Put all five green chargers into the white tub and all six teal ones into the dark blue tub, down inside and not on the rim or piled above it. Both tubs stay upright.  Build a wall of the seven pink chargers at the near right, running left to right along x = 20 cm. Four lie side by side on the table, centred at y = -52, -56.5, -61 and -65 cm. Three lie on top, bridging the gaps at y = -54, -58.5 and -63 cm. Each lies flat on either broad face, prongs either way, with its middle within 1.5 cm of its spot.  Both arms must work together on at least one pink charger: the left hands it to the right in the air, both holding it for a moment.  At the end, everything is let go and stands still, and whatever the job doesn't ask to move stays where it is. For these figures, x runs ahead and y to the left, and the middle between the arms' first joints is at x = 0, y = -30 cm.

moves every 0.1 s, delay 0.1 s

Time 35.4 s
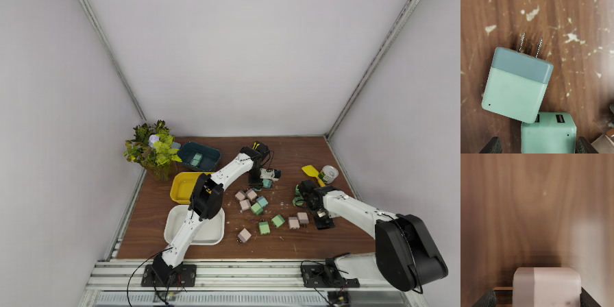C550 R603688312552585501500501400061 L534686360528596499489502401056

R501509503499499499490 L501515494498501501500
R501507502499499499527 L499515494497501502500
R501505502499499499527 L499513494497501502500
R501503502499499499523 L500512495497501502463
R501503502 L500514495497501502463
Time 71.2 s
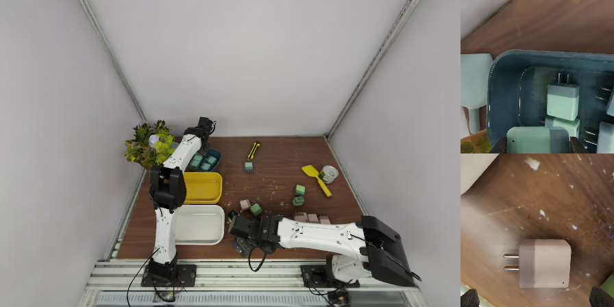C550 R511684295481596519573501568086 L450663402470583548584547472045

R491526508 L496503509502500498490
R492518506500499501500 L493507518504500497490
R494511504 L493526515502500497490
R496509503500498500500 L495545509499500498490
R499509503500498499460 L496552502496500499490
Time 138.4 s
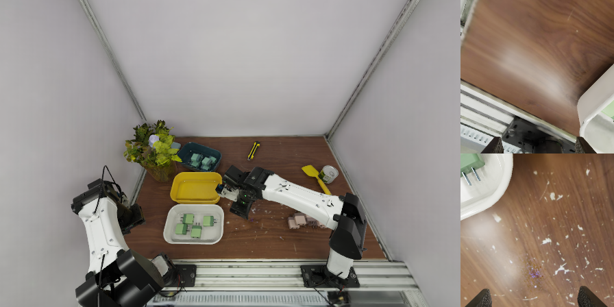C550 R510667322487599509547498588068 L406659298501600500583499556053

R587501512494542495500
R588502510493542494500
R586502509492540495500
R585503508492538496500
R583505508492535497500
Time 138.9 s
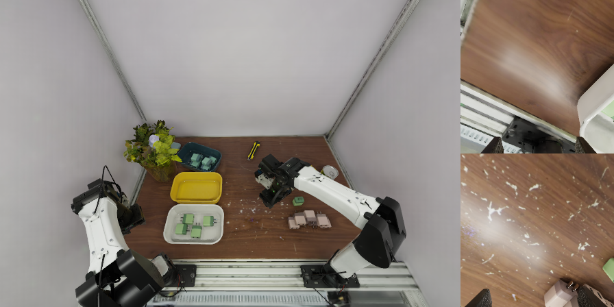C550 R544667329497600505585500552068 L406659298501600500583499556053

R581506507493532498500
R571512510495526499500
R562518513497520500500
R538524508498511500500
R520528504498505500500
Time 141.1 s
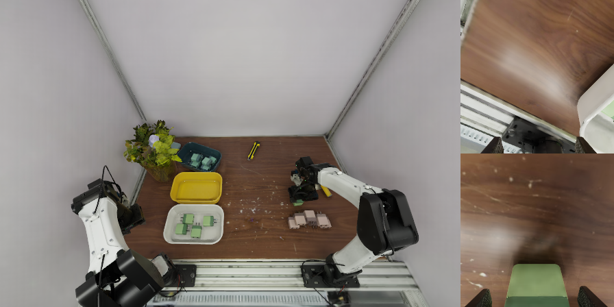C550 R578688337500600500599500511068 L406659298501600500583499556053

R500507497498500500460
R500506498498500500469
R500506497498500500479
R500505497498500500479
R501505497498500500479
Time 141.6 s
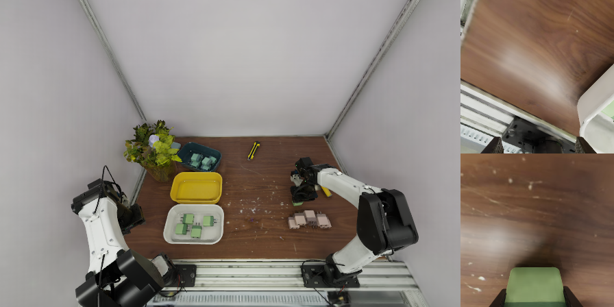C550 R578689337499600500599501511040 L406659298501600500583499556053

R501505497
R500505497
R500490494
R501475491496501500490
R483463487498497500490
R464455485501493500490
R443460479503485500490
R434468475503481500490
R434479474503477499490
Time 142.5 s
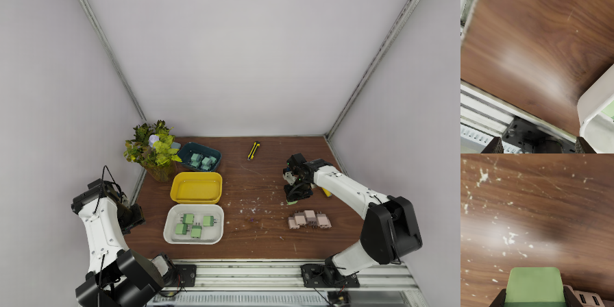C550 R565677333498600502597501524040 L406659298501600500583499556053

R434484476503474498490
R433484477504471499490
R432485480505469499490
R432487479505467499490
R432488479505465499490
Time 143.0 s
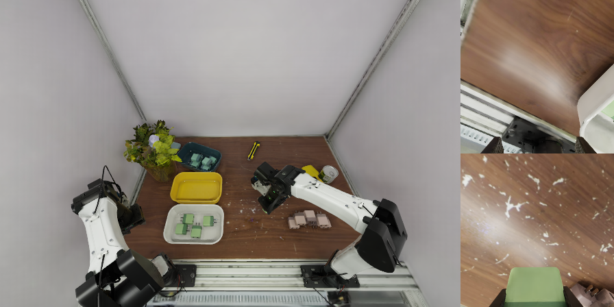C550 R534670322495600505579501562040 L406659298501600500583499556053

R432487479505465500490
R432486480505464500490
R432486479505465500490
R432487477504466500490
R434489476504468500490
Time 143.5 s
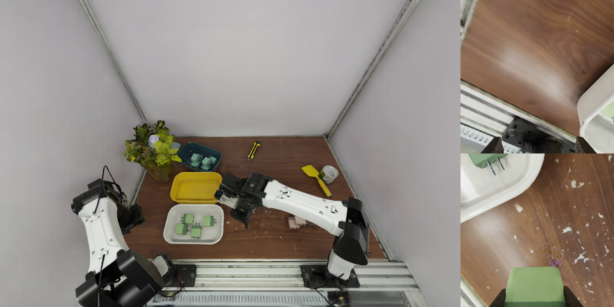C550 R503664312488599507541499591040 L406659298501600500583499556053

R435492476503471500490
R445496479502477500490
R454500483502481500490
R470506487501487499490
R478510491500491498490
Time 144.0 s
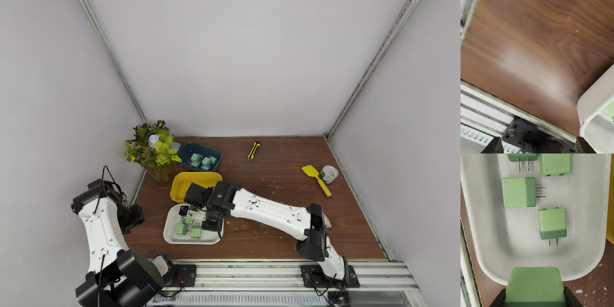C550 R476661304480598507509495599040 L406659298501600500583499556053

R491509495500495498490
R497506499500498498490
R502503499
R501503499
R501503500
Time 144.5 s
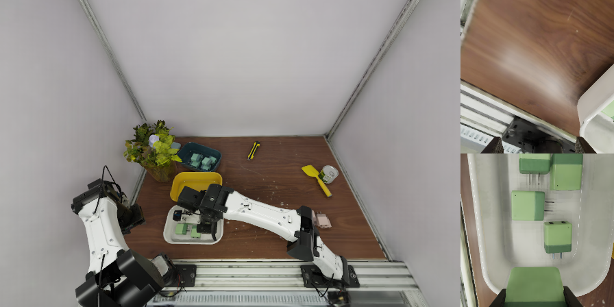C550 R473662303481598506504494600040 L406659298501600500583499556053

R500503500
R500502500
R500503500
R500502500
R500502500
R500502500
R500502500
R500502500
R500502500
R500502500
R492519500501501500490
R485535500502502500490
R486549500502502501490
R486553500502501503490
R492548501502502503490
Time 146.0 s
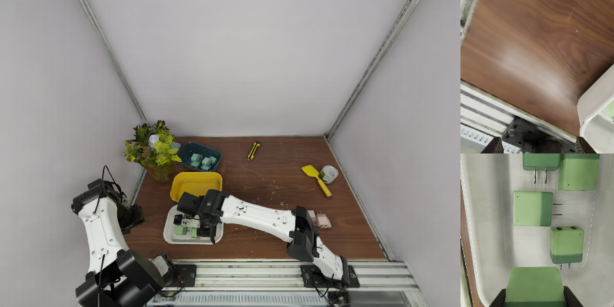C550 R472673301484599505503495600040 L406659298501600500583499556053

R493534503502502504490
R489513504503502506514
R489500505503502506514
R492495504502502504512
R496496502501502502500
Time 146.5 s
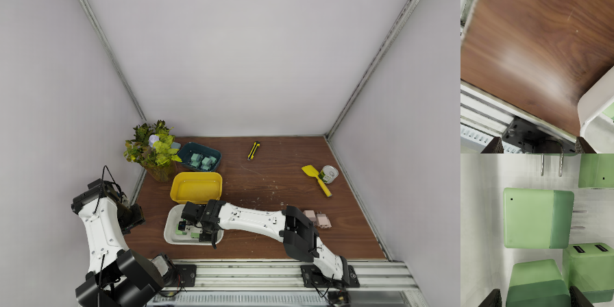C550 R472686302484599506503495600053 L406659298501600500583499556054

R497496501
R497496502
R498496502
R498496502
R503484500501501499500
R509472498500501497500
R510458498500502496500
R510451498500502495500
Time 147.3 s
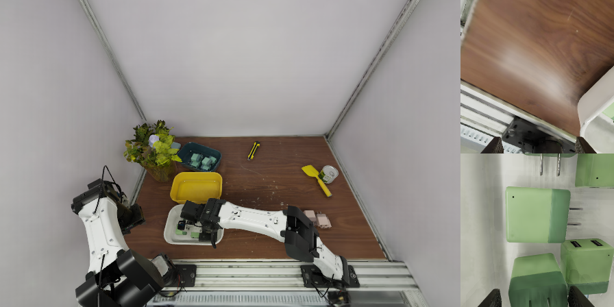C550 R472682301485599505503495600053 L406659298501600500583499556054

R509452498500502496500
R509461498499501496500
R509481498499501494500
R507493498499501494500
R506501499499501495500
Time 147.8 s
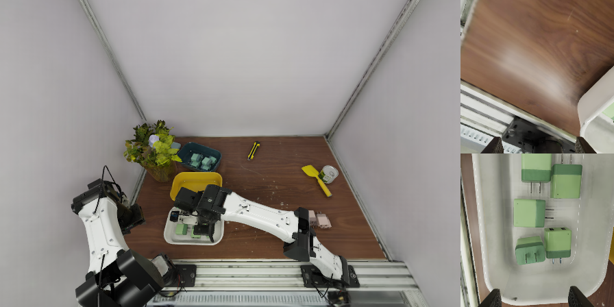C550 R470661302480598507504494600053 L406659298501600500583499556054

R505503499499501497500
R503504500
R501504501
R501504501
R501504501
R501504501
R501504501
R501504501
R501504501
R501504501
R501504501
R501504501
R501504501
R501504501
R501504501
R501504501
R501504501
R501504501
R501504501
R501504501
R501504501
R501503500
R500503500
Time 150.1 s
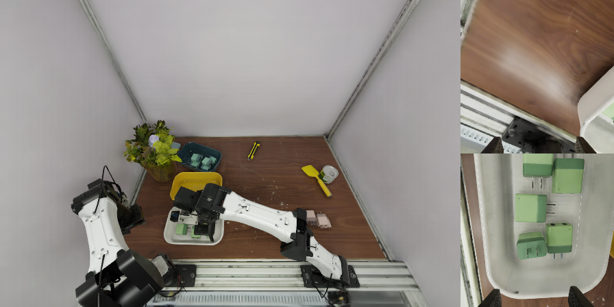C550 R471660302482598506504495600053 L406659298501600500583499556054

R500502500
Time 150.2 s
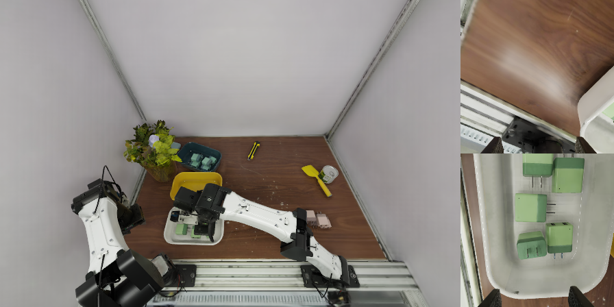C550 R471661302482598506504495600053 L406659298501600500583499556054

done
